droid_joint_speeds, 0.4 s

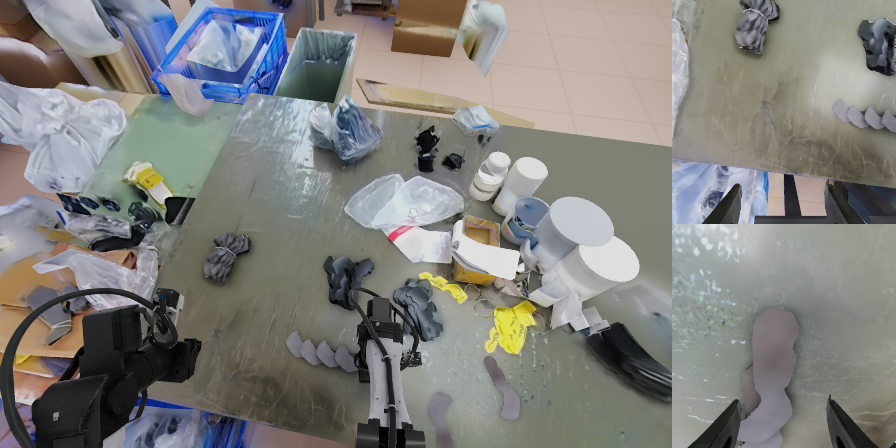R joints -3 104 69 -59 0 84, 308 -171 42, -6 1 -100, -100 -6 5, 59. L joints 13 76 98 -84 7 11, 270 204 309, 48 0 -88, 0 -100 0, 55. Camera 144 -96 963, 54 4 -84, 7 -100 0

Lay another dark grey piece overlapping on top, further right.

[-0.73, 0.17, 0.25, -0.07, 0.02, -2.03, 0.35, 0.00, 0.00, 0.00, 0.00, 0.00, 0.00, 0.40]
